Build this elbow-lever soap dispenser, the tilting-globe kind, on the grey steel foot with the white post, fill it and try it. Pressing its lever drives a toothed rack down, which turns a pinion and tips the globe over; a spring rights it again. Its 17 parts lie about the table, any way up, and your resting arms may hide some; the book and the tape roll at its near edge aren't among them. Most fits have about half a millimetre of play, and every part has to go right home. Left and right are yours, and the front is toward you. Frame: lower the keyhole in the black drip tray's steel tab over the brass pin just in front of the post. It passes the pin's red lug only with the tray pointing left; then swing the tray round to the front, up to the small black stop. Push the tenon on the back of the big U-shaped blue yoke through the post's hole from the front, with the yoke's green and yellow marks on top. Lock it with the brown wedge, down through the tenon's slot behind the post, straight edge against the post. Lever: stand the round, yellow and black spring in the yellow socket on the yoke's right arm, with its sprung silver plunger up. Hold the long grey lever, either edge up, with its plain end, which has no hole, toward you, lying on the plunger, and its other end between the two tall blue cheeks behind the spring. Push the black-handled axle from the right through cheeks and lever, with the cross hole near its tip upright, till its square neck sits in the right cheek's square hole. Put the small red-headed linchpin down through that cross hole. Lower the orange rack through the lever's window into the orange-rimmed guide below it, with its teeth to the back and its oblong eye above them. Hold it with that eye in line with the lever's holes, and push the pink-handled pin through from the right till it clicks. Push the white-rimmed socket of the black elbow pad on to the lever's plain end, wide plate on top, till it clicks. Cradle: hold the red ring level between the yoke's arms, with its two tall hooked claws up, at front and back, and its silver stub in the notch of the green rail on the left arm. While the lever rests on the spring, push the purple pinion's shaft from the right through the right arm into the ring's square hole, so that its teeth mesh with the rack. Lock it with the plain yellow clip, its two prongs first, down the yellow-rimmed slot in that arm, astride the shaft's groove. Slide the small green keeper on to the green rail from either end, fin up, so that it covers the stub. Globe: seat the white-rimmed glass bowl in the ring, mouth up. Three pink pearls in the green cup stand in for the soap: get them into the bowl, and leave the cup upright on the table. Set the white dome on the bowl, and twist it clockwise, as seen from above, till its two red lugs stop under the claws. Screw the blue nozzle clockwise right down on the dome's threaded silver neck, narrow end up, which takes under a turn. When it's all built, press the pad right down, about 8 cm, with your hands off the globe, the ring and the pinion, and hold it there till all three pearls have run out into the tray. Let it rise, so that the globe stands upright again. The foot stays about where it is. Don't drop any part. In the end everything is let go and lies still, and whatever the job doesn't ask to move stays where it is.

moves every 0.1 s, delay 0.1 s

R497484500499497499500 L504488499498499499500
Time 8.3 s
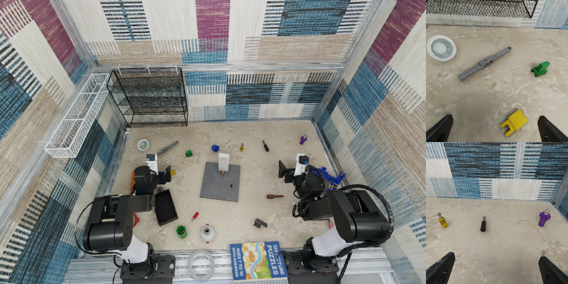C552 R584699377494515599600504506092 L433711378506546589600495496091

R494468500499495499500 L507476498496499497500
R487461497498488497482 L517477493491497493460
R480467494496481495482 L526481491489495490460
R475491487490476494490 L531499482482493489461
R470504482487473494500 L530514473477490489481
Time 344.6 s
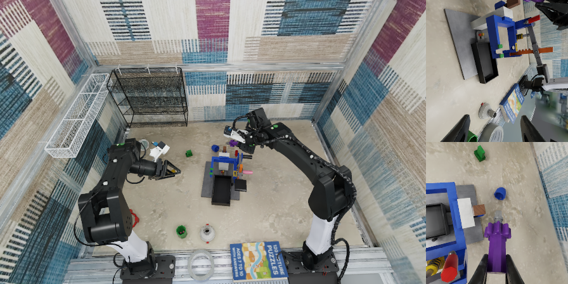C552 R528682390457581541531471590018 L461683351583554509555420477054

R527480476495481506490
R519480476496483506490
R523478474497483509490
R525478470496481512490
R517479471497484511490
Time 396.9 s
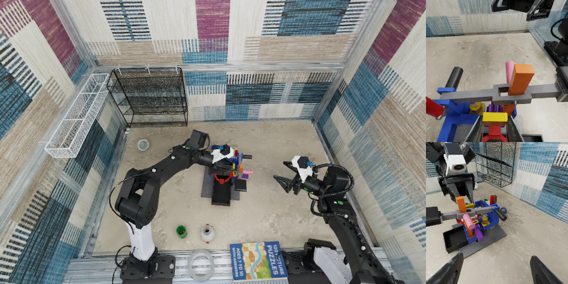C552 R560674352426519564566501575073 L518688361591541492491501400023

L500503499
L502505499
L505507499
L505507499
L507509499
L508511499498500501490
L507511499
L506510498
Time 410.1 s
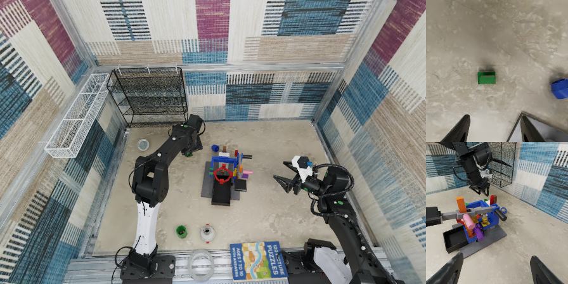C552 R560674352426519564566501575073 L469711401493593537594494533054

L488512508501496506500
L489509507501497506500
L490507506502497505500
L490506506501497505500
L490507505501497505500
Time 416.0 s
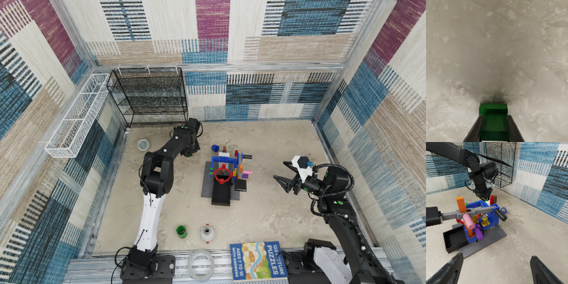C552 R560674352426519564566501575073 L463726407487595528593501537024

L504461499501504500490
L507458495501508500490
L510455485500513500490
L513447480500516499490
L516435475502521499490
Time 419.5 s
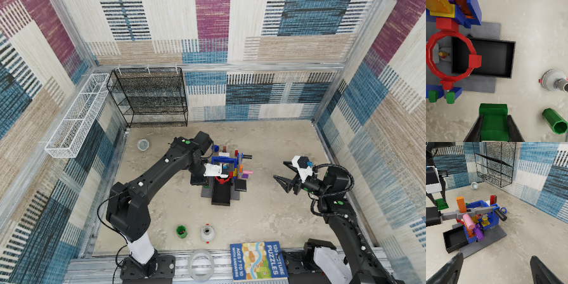C552 R560674352426519564566501575073 L490694346528596499496500400023

L510500509501504496490
L509499509501503496490
L509496511502502495490
L509494513502501495490
L508492512502501494490
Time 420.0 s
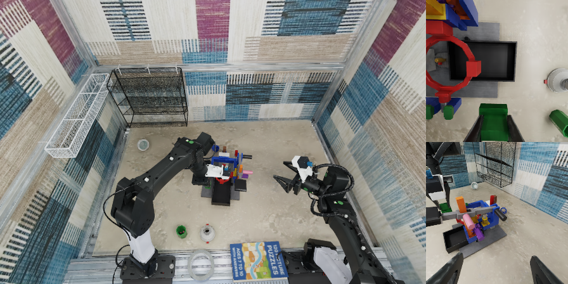C552 R560674352426519564566501575073 L491698348527596496491499400023

L508491510502500495490
L508489508502500495490
L508488506502500495490
L508488506502500495490
L508489506502500495490
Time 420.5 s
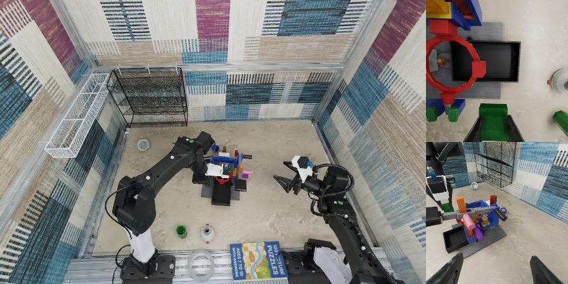C552 R560674352426519564566501575073 L491698350528596497491499400023

L506491505502500496490
L504494503501500497490
L502498501
hold
hold
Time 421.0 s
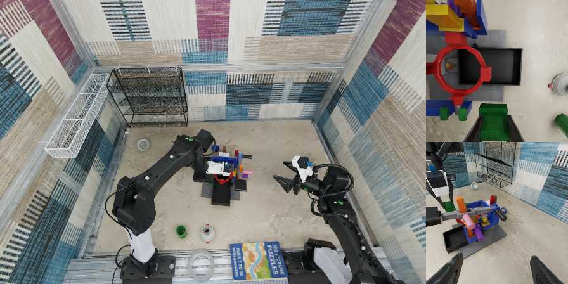C552 R560674352426519564566501575073 L493696351532595498491501400023

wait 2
L500499503
L499499506
L499500507
L499502507
L499503506
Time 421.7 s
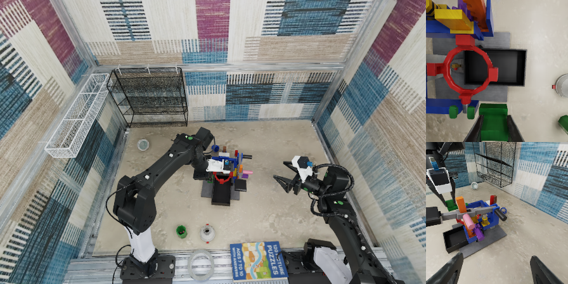C552 R560674352426519564566501575073 L493695353533594499491502400023

L499502504
L498502501
L498502499
L498502499
L498502499
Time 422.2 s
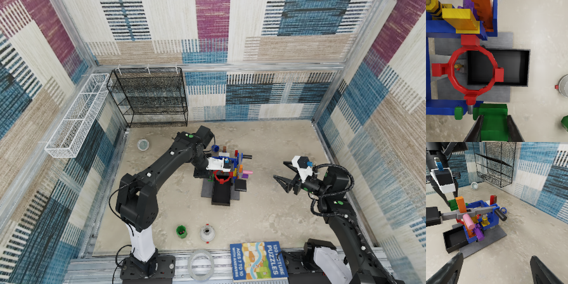C552 R560674352426519564566501575073 L494696355533594499491502400023

L498502499
L498502499
L499501499
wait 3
L500501502
L500501505
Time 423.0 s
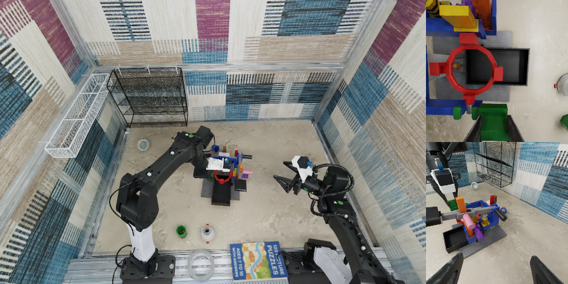C552 R560674352426519564566501575073 L493696355532595498491501400023

L500501507
L500501508
L500500509
L501499509
L500499508
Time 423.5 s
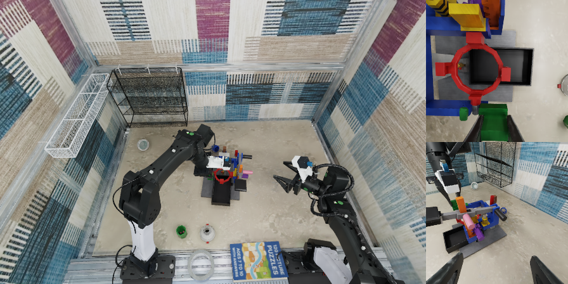C552 R560674352426519564566501575073 L494696357532595498491501400023

L500500508
L500500508
L501500508
L501500508
L500500507
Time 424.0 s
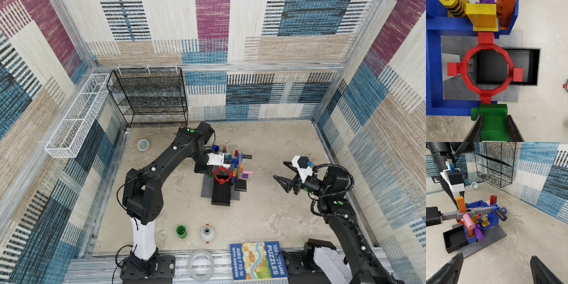C552 R560674352426519564566501575073 L494696361532595498491501400023

L500500507
L500500507
L500500505
L500500504
L500500504
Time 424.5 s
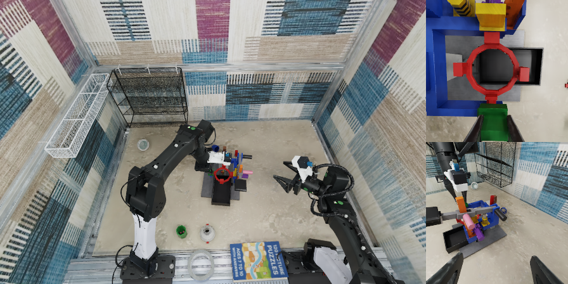C552 R560674352426519564566501575073 L494696362531595497491500400023

L500500504
L500500504
L500500504
L500500504
L500500504
L501500504
L501500504
L501500504
L500500504
L501500504
L500500504
L501500503
L501500503
L500500500500500500490
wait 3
L500500500500500500525
L500500500500500500525
L500500500500500500522
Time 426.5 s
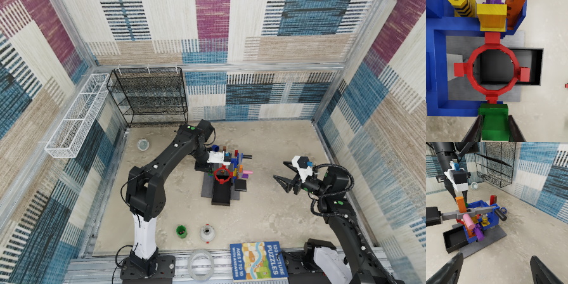C552 R560674352426519564566501575073 L494696363533595498491501400036

L499501492497501501500
L499501489496501502500
L499501490496501502500
L499501490496501502500
L499501493
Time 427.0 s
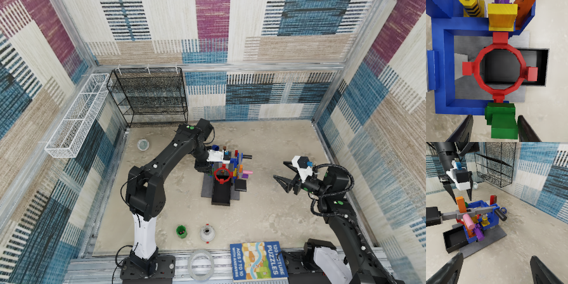C552 R560674352426519564566501575073 L494696364533594499491502400047

L496493495
L494484498
L492477500
L492474499
L477475494502494503500
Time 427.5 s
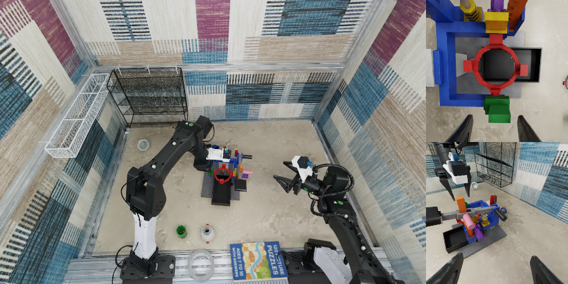C552 R560674352426519564566501575073 L493690364532595498490501400047

L464476491505488506500
L456481495508482508491
L455480502512479507491
L460489517514477507494
L464502530515476507500
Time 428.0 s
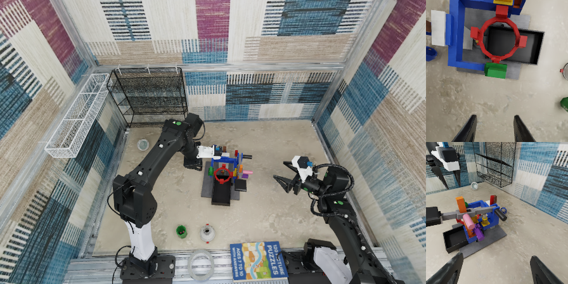C552 R560674352426519564566501575073 L479684363524597510506508401039

L468510539515476507500
L469512542516475506500
L478504534514481504500
L478504535515481503500
L476505537516480503500
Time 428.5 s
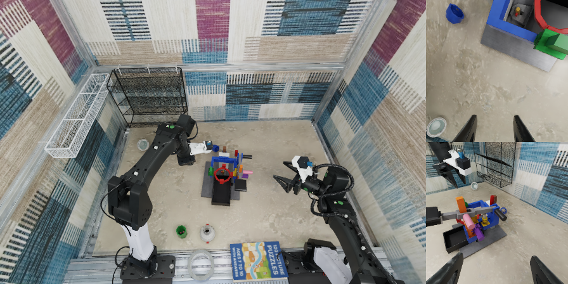C552 R560674352426519564566501575073 L470689373511596524526521406039

L479506530513483502500
L476506532514481502500
L474507536516480502500
L479506530513483502500
L475508532514481502500
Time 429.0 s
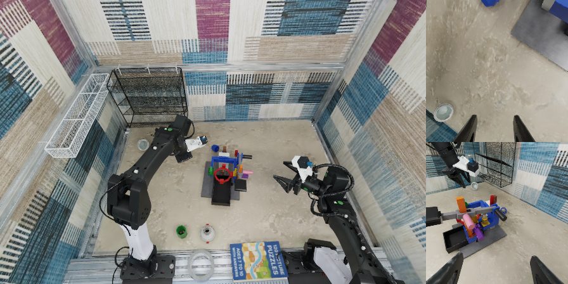C552 R560674352426519564566501575073 L463693382502593537542533416039

L473509535515479502500
L466514537517476502500
L462516538518475503500
L461513537519474503500
L462509537521474502500
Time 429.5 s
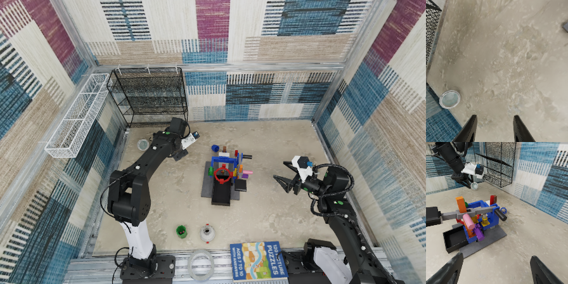C552 R560674352426519564566501575073 L452699392488587548558545432039

L461506535522474502500
L459506532522474502500
L458505528522474501500
L458504526523474501500
L458502522523474501500
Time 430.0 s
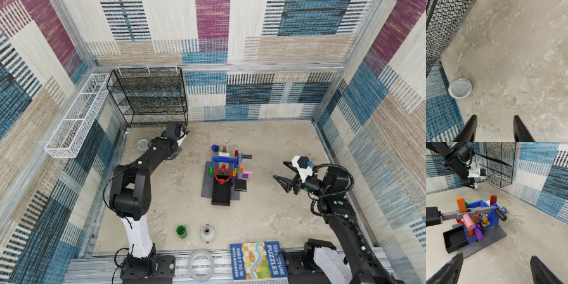C552 R560674352426519564566501575073 L438706402469576557572558462039

L457501520524474501500
L456500517524474501500
L455499514525474501500
L455498510525474502500
L455497507526474502500
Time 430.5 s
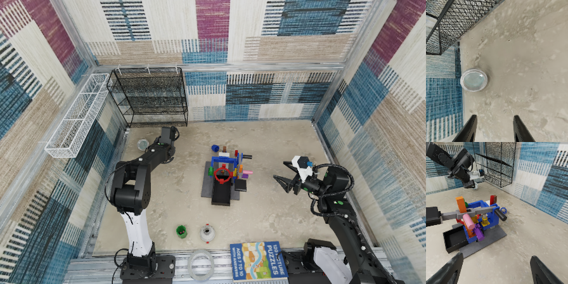C552 R560674352426519564566501575073 L423710406451564560576564494039

L467494506521481501500
L469493504520482501500
L471493503519484501500
L471495502518484501500
L474498500515486501500
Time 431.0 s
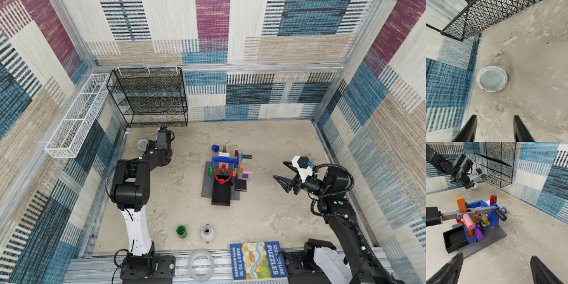C552 R560674352426519564566501575073 L414711408440554560575565516039

L477498501512489501500
L482497502511492501500
L483497503509493501500
L484498503508494501500
L485499503507494501500
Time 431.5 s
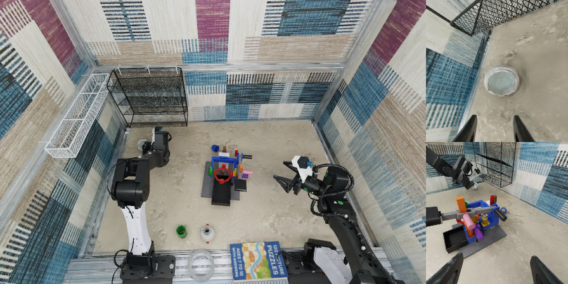C552 R560674352426519564566501575073 L408713408436550558573564526038

L485497505508495500500
L487495505508495501500
L489491506508496501500
L492489506508496501500
L493488505508496501500
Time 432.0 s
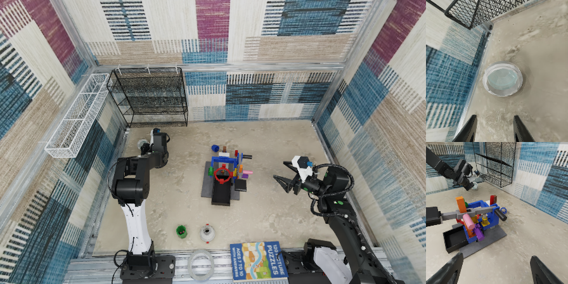C552 R560674352426519564566501575073 L406716408435550557572564527038

L493487505508496501500
L493487505508497501500
L494488505508497500500
L495491503506497500500
L497494502504498500500
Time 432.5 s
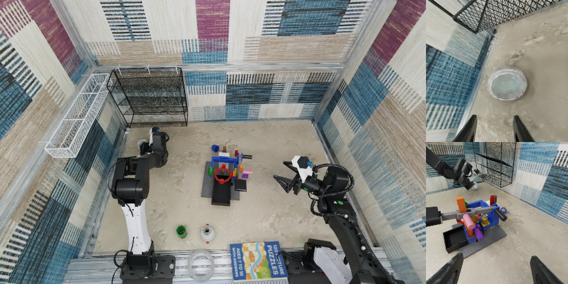C552 R560674352426519564566501575073 L405713410433546558571563532038

L499497501
hold
hold
hold
hold
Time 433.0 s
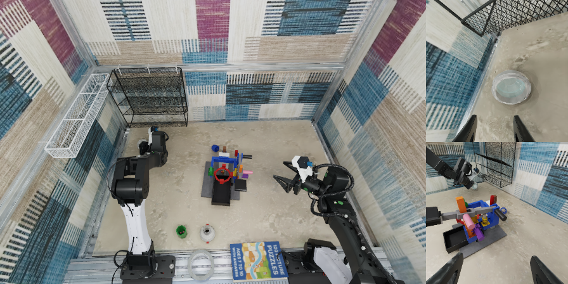C552 R560674352426519564566501575073 L404713410432545558571562534038

L493504504499501499500
L486508509498502499500
L481511513498503499500
L483514513497505499500
L490513511497506499500
L499508509498506499500
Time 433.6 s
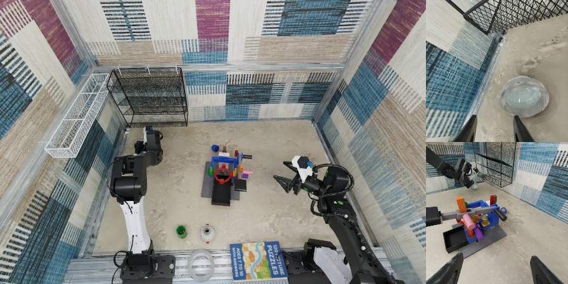C552 R560674352426519564566501575073 L396715413432546557570562535038

L504504508499506499500
L503505509499505499500
L500506510499505499500
L498508510499504499500
L499508507498504500500
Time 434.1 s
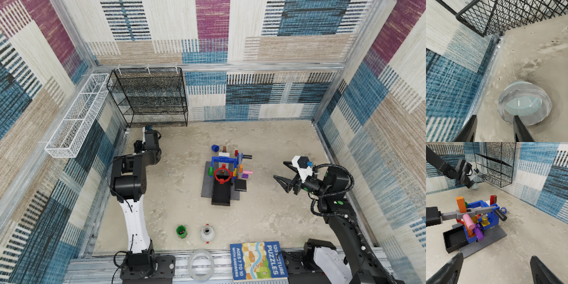C552 R560674352426519564566501575073 L395716415433546558571561534038

L500507507498504500500
L500507507499504500500
L499507509499504499500
L497507508499503499500
L499506507499503499500
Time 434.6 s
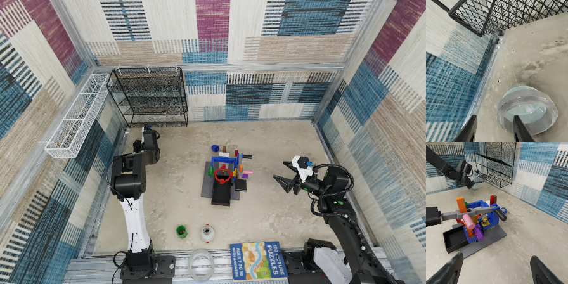C552 R560674352426519564566501575073 L393718416433546558571562533038

L502505504498504500500
L504505503498504500500
L505505503498504500500
L504505502498504499500
L504505503499503499500
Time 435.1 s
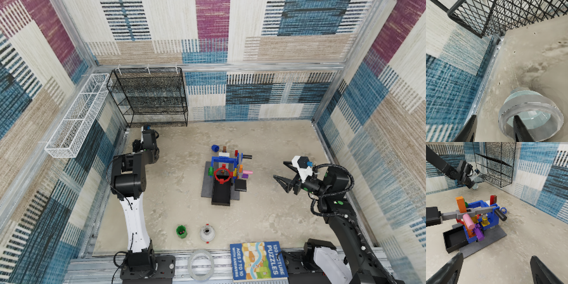C552 R560674352426519564566501575073 L393718417433546558571562533038

L504504502499503499500
L502504501
L502502501
hold
hold
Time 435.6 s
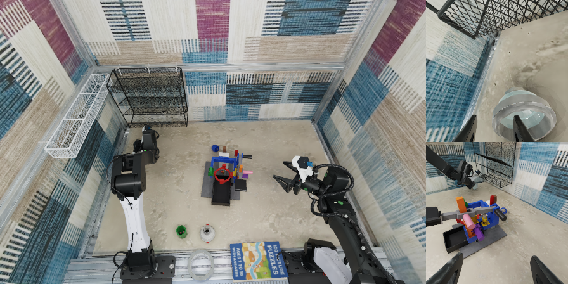C552 R560674352426519564566501575073 L394719418435547560573561530038

hold
L500500499500500500462
L500500499500500500462
L500501499500500500484
L500500499500499500493
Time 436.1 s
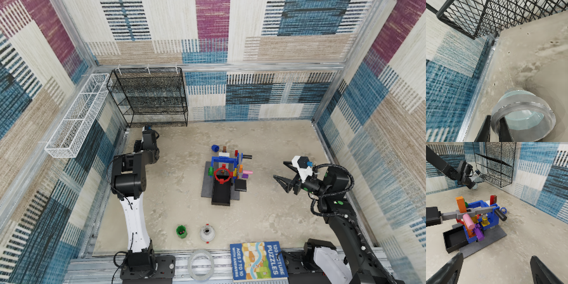C552 R560674352426519564566501575073 L394719418436547560573561530008

L500500499500499500492
L500500499500499500492
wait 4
L500493499
L500485500
L499477500
L500470500
L500460496
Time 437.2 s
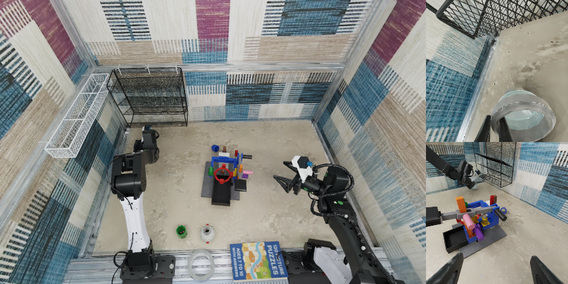C552 R560674352426519564566501575073 L394719418436548559573561530008

L500451492
L501440487503500501492
L501433483505500501492
L505434473505500500492
L509440465504501499492
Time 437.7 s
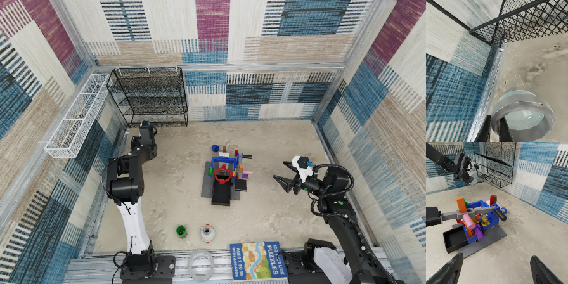C552 R560674352426519564566501575073 L394707414436549559573562529008

L522453471503502494492
L534462481504503489492
L543470490505504486493
L551476494505506483492
L551475496505505481492
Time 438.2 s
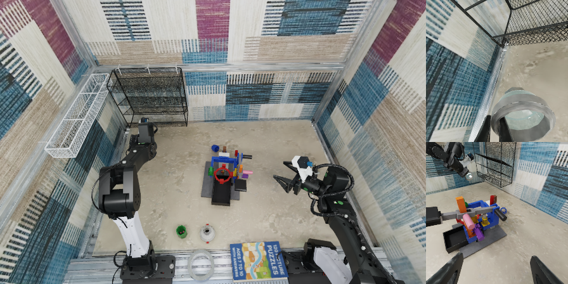C552 R560674352426519564566501575073 L403696406441553560578555529008

L548470498506504481492
L548466499507502480492
L549466497507502480492
L549468495505502480493
L548470492504501480492
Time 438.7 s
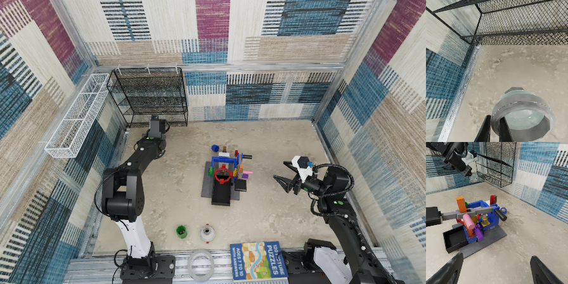C552 R560674352426519564566501575073 L423693406457565563590535526008

L548470490503500480492
L548470488502500480492
L548470485501500480492
L547470482500499479493
L546472480499499480492
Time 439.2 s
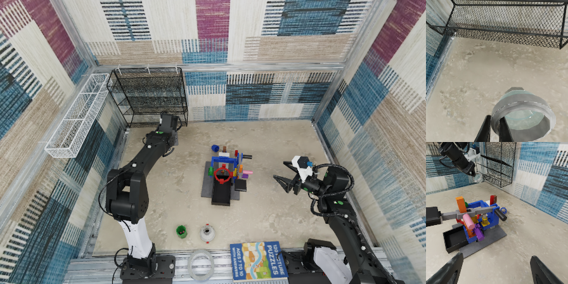C552 R560674352426519564566501575073 L440690404470573562595517526008

L546472477498498480492
L546472475497498480492
L545472473496497480493
L543474470495496481492
L542476468493496482493
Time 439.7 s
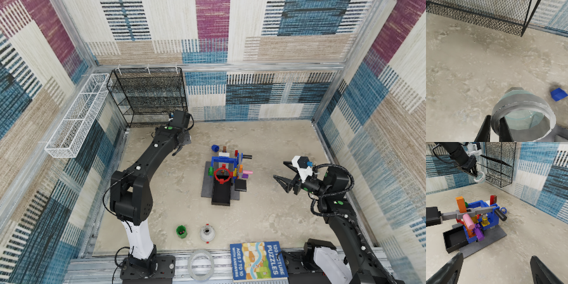C552 R560674352426519564566501575073 L457686398485580557596498529008

L541478465492496483493
L528481473494497487493
L526484471492496488492
L527486467491496488492
L533484463489495486493
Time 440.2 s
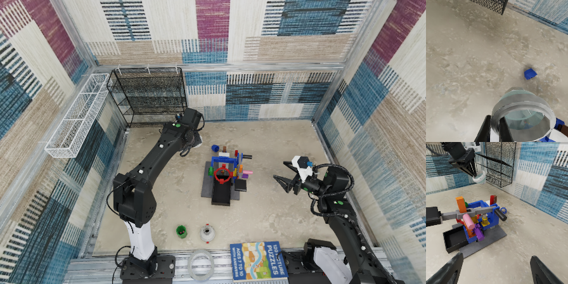C552 R560674352426519564566501575073 L471681390495586551593485534008

L527488470491497489493
L525490467489496490492
L524493464487495491493
L528493459485495490493
L531493453484494490493
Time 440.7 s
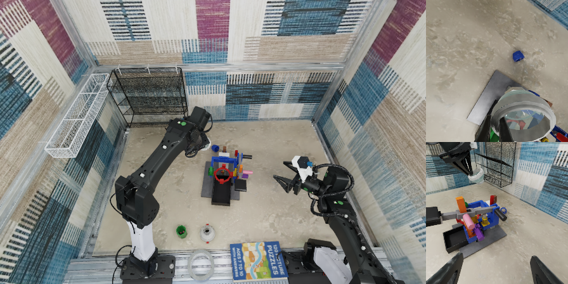C552 R560674352426519564566501575073 L481677380504590543588476542008

L529494450482493491493
L525496451481493492493
L523499450480492494492
L522502448478491496493
L518503452479492497493
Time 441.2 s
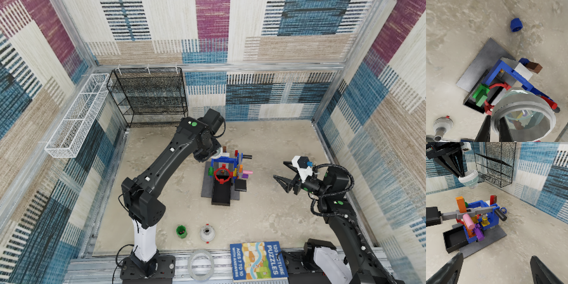C552 R560674352426519564566501575073 L495674365511596527581475554008

L515516464480493501493
L511529475480494505493
L507527483484496505492
L505529487486498505493
L502523488489500504493
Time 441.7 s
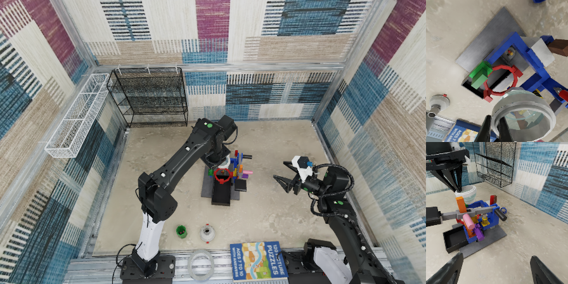C552 R560674352426519564566501575073 L501684360507599511577488563008

L501519490491500503493
L500520489492501503493
L499520489493501502493
L498518488493501502493
L498512488494501502493
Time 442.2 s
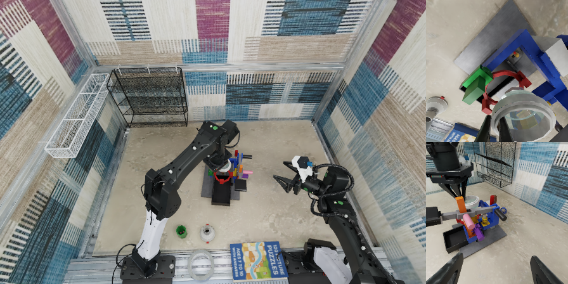C552 R560674352426519564566501575073 L502691361505600507576492564008

L498508488495501501493
L497510487495501501493
L496512485494501502493
L496508486495501501493
L497505487496502500493
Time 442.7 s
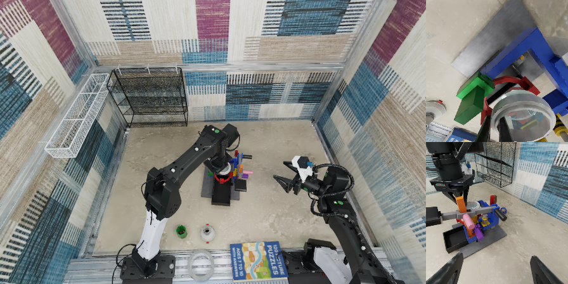C552 R560674352426519564566501575073 L502696361504600506576493564008

L497502487496502500493
L497498487496502500493
L497494487497502500493
L496494487497502500493
L496494487497502500493
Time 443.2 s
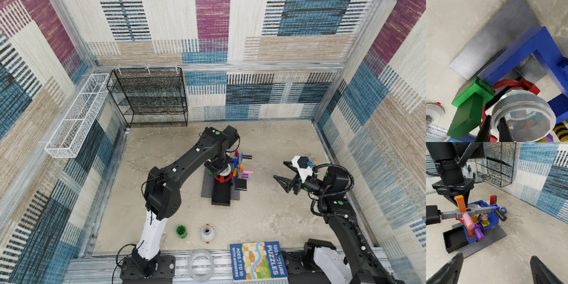C552 R560674352426519564566501575073 L502698361503600505576494564008

L496494487496502500493
L497494487497501500493
L497494489497501500493
L497495490
L498496494
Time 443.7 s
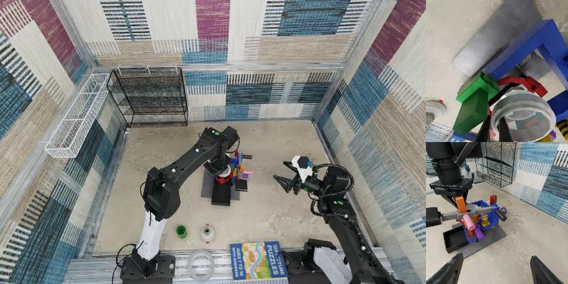C552 R560674352426519564566501575073 L502698359504600504577495564008

L498497498
hold
hold
hold
hold
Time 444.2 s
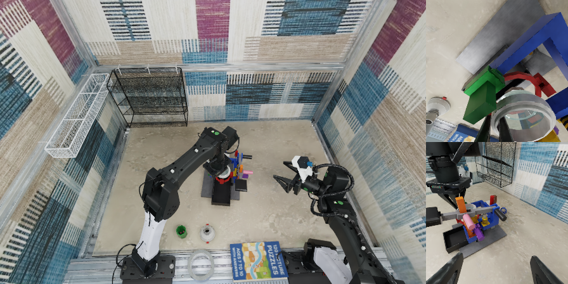C552 R560674352426519564566501575073 L502697357504600502577496564008

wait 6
L500501502501500501493
L499502502501501502493
L499502502
L499502502
L500502502
L500502502
L500502501
L501502501
